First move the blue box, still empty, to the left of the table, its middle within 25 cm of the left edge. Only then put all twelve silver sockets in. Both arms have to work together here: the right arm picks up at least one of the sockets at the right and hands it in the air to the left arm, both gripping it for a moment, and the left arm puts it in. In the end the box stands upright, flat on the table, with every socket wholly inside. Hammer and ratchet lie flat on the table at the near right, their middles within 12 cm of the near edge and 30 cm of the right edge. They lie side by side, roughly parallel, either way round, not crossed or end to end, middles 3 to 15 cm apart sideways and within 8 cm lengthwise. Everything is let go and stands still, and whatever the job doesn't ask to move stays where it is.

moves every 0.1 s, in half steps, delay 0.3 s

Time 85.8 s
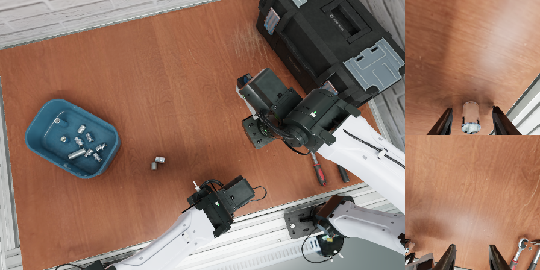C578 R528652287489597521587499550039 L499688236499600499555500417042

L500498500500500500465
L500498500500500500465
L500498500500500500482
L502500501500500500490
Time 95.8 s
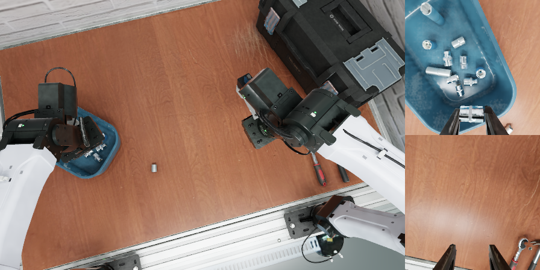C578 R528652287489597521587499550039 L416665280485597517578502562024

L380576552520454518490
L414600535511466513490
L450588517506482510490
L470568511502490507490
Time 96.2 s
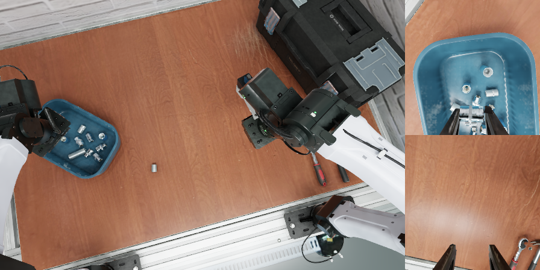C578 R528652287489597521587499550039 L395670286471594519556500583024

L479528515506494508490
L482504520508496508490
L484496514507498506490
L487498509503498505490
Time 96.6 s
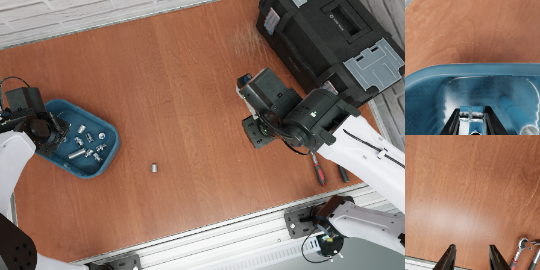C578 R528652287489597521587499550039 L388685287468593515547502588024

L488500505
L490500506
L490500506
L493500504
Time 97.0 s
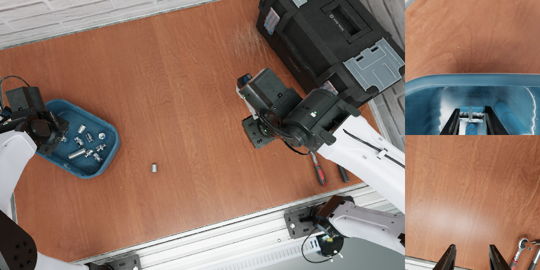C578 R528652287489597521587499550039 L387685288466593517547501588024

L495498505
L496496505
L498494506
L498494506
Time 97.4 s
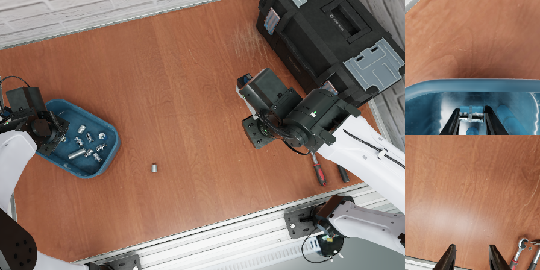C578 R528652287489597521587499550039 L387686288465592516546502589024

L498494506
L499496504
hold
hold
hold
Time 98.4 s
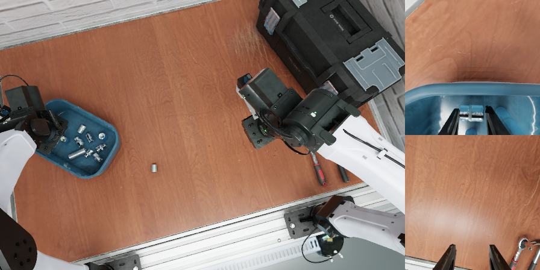C578 R528652287489597521587499550039 L386685288465592517546501589032

L590366475495532486500
L631382469496548482500
L656420459491560479500
L669472436480566476500
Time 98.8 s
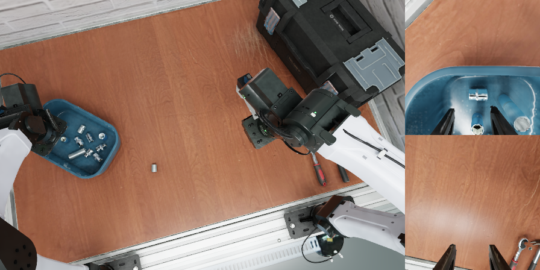C578 R528652287489597521587499550039 L391675285468594514550504586037

L670506422469570475500
L668518417465570476500
L665514420466570478500
L664508431474570481500
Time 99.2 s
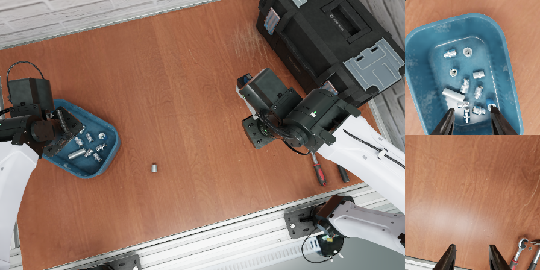C578 R528652287489597521587499550039 L414664282480596520574501567037

L662504436478568482500
L659524442479566484500
L651544446480562488500
L613576452479548492500
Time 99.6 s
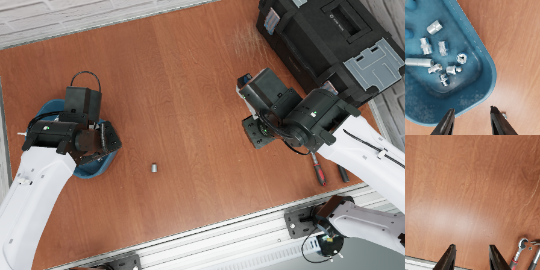C578 R528652287489597521587499550039 L439666276493599513593502537037

L575604454478536496500
L533598461482520497500
L516578471488512497500
L511550482493508494500
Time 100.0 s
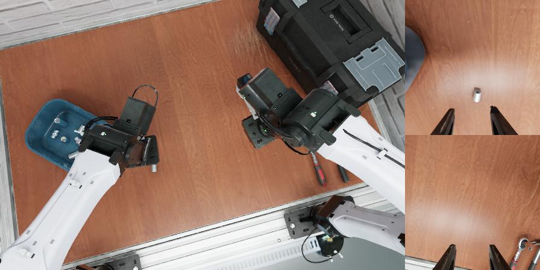C578 R528652287489597521587499550039 L459675270499600505600501509037

L512538485495506495500
L511530482495506496500
L508528477493506496500
L508520477493506496500
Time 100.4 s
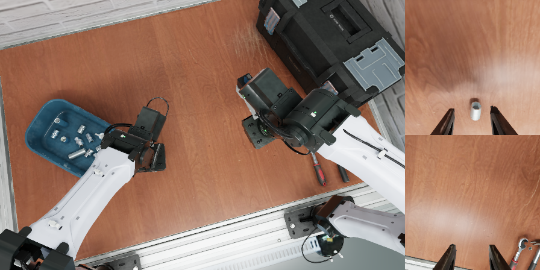C578 R528652287489597521587499550039 L459684268498600502600502507037

L506516477492506498500
L508512477492504498500
L507512475490504497500
L507512475490504497500
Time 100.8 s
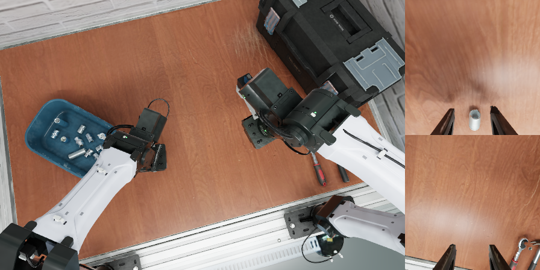C578 R528652287489597521587499550039 L460687268498600503600501507037

L507510475492504498500
L506510477492504498500
L505506483494504498500
L502500492
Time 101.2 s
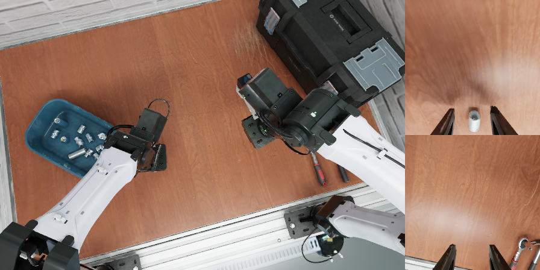C578 R528652287489597521587499550039 L460687267499600501600501506037

L499500496
L499500496
L497500495
L497500497
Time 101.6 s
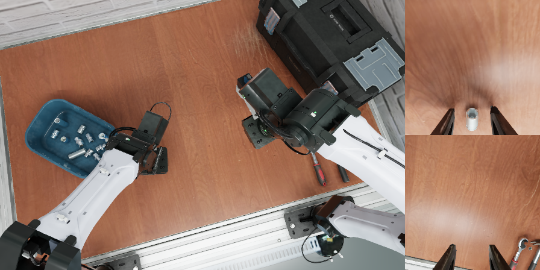C578 R528652287489597521587499550039 L461688266500600500600500505037

hold
hold
hold
hold
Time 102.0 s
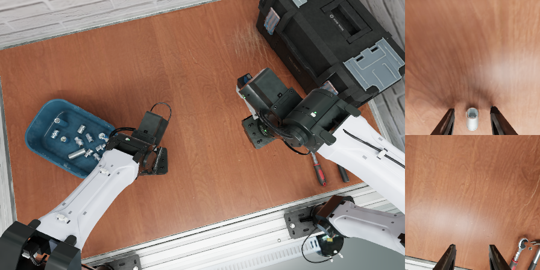C578 R528652287489597521587499550039 L461688265500600499600500504037

L500498500500500500468
L499498502500500500468
L499498502500500500484
L501498502500500500493
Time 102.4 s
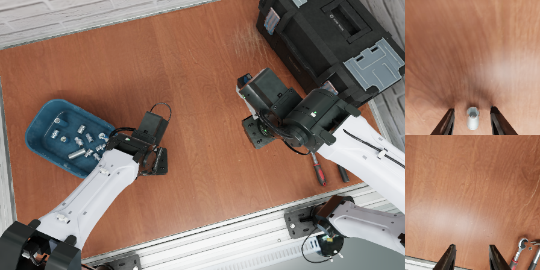C578 R528652287489597521587499550039 L461688265500600499600501504029

L501498502502500499493
L501498502502500499493
L479462492496512501490
L457426482489526503490
L423390502494536500490
L396364532505540495490
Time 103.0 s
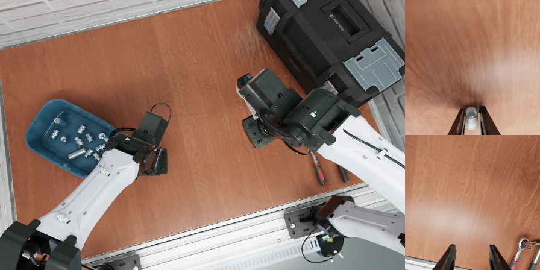C578 R528652287489597521587499550039 L460688264499600497600501503013

L365388540509544496490
L348422533507548498490
L337462528502552501490
L333478535504554501490
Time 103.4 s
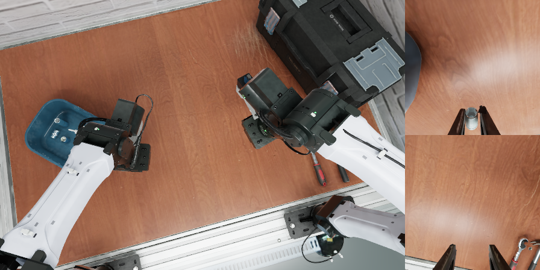C578 R528652287489597521587499550039 L448674268500600497600500491013

L334506548507550504490
L334532552507544504490
L365564540503536503490
L389582534503528503490
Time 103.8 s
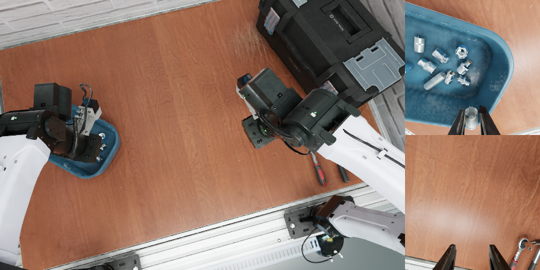C578 R528652287489597521587499550039 L420668273500600500597500475013

L432572523503522503490
L459554520506516502490
L478528519508510502490
L488514513506506502490
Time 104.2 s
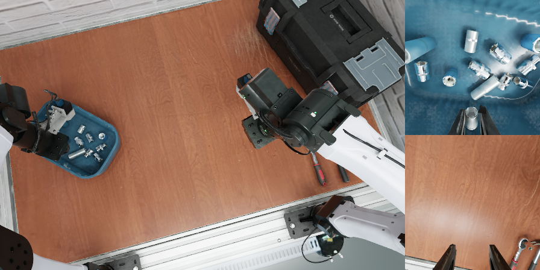C578 R528652287489597521587499550039 L397680276501600496593497463013

L493510511
L494510507
L495508505
L495508505
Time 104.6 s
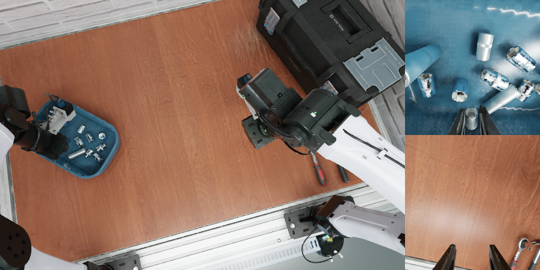C578 R528652287489597521587499550039 L396683277500600498591499458013

L495506503
L498506501
hold
hold
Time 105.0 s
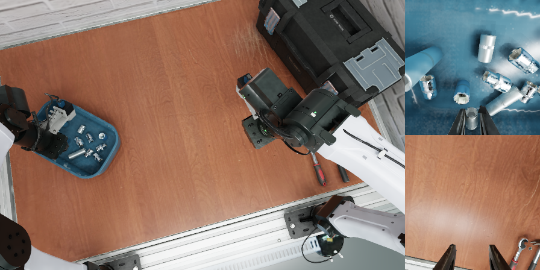C578 R528652287489597521587499550039 L395683278500600499591500458013

hold
hold
hold
L500500500500500500514
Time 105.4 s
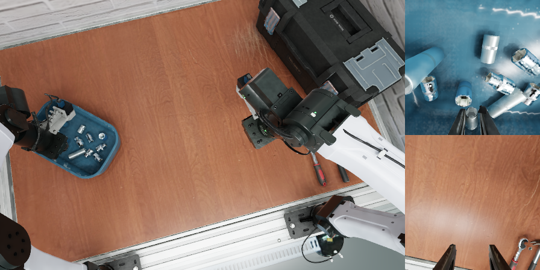C578 R528652287489597521587499550039 L395684278500600499591500458013

L500498500500500500514
L509460484493500496512
L515422467485500494500
L516372465491500495500
L514336471502500501500
L515344469509500505500
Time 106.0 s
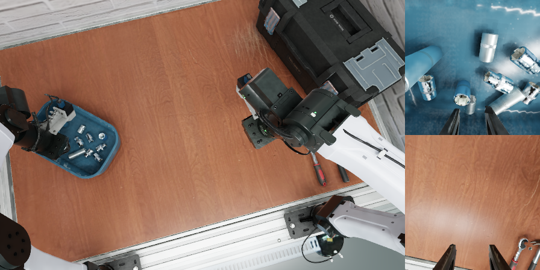C578 R528652287489597521587499550039 L395682276501600495591497458026

L516366465509500505500
L515418469
L510456478
L506474487
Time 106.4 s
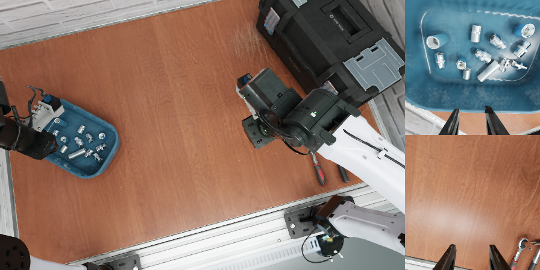C578 R528652287489597521587499550039 L396664275500600498591499458026

L504474495
L501476498
L499478502506500502500
L498484501
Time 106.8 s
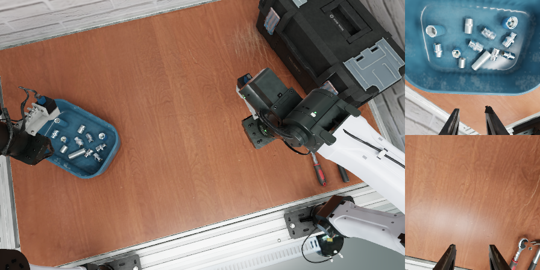C578 R528652287489597521587499550039 L397659271501600496591498458026

L499492502
hold
hold
hold
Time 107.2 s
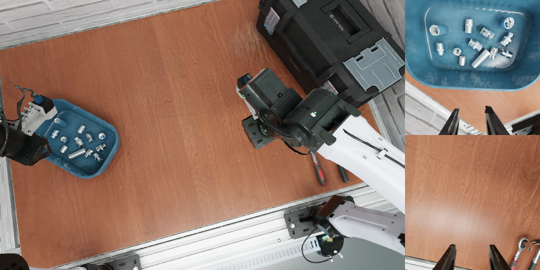C578 R528652287489597521587499550039 L397656271500600498591499458026

hold
hold
hold
hold
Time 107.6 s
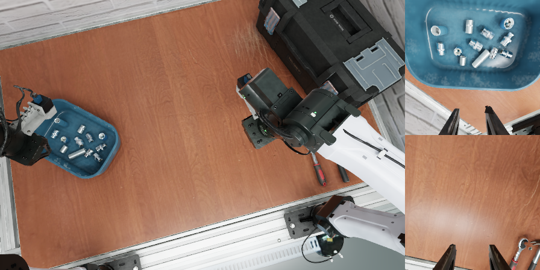C578 R528652287489597521587499550039 L397656271500600498591499458026

hold
hold
hold
hold
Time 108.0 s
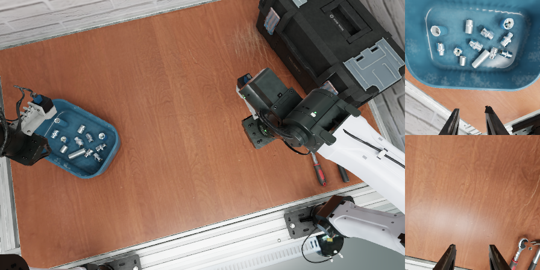C578 R528652287489597521587499550039 L398656271500600499591499458026

hold
hold
hold
hold
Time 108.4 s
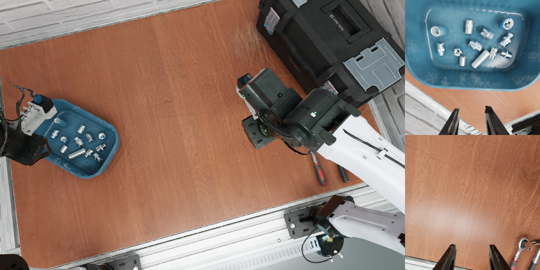C578 R528652287489597521587499550039 L398656271500600499591499458026

done
